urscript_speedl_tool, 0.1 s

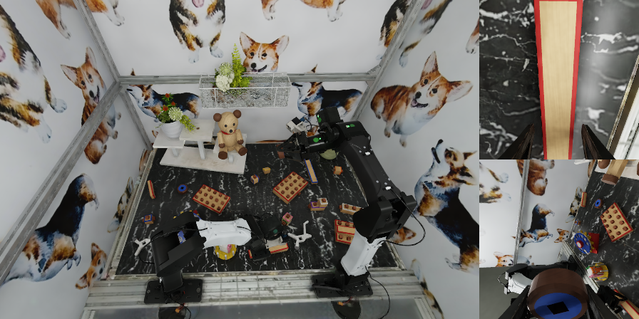R 140 512 478, -95 31 -3, 29 91 29, 51. L 84 853 261, 23 97 4, 20 0 -98, 47. Camera 884, 0 76 65, 100 0 0

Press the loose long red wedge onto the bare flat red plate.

speedl(in_tool([0.000, 0.000, 0.000, 0.00, 0.00, 0.00]), a=5) # right
rq_move(230) # right
speedl(in_tool([-0.002, -0.001, 0.030, 0.00, 0.00, 0.00]), a=5) # left
rq_move(122) # left
